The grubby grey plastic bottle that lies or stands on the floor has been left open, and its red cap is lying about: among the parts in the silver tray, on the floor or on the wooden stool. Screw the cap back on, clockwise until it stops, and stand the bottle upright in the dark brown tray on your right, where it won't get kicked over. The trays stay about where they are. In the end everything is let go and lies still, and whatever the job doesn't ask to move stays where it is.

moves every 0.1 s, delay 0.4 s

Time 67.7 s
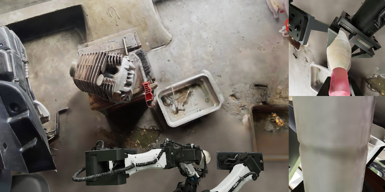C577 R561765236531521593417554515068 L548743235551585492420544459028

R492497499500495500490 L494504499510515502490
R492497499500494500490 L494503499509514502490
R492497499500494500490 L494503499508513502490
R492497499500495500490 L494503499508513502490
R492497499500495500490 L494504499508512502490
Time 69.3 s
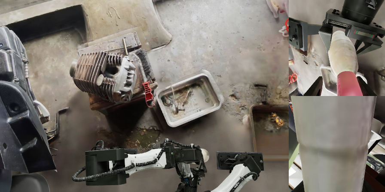C577 R557762237520518596417555507068 L548743236551586495415549483054

R518513498496514503490 L469463505500499500500
R518514498495514503490 L471469506
R519514500495516503490 L467475511500496500500
R520514502495517504490 L462481514501494501500
R520514503495518504490 L460484516501493501500
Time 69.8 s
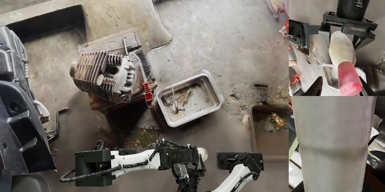C577 R554760237515516598417556504068 L542734237551586496415550487054

R521513509495522505490 L456489517501492502500
R522513514495526506490 L455493519501491502500
R523513516495527506490 L456496517501492502500
R526513521496531507490 L456496517501492502500
R529512525496534509490 L457495516501492501500
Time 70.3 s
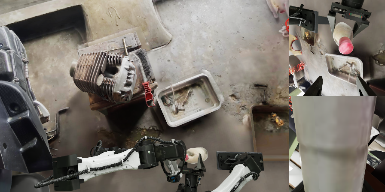C577 R554760238517516597418556505068 L531723244557582504420557480054

R534512531497538510490 L463497511500494502500
R537511532498539511490 L470499505499497502500
R542512530500538511490 L480503497497501502500
R544513527501537512490 L486503493496502502500
R538514515501530511490 L492504489496504501500
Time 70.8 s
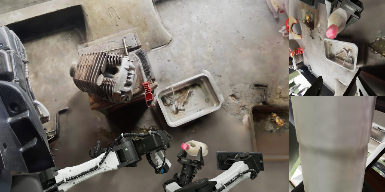C577 R557759248536517592419555522068 L518719254558580517426560470054

R538515512501529512490 L495503489496504500500
R540517513502530513490 L497502489496504500500
R537518509502528513490 L497502490496504500500
R542519511503530514490 L498502490495504500500
R543519510505530514490 L498501490496504499500
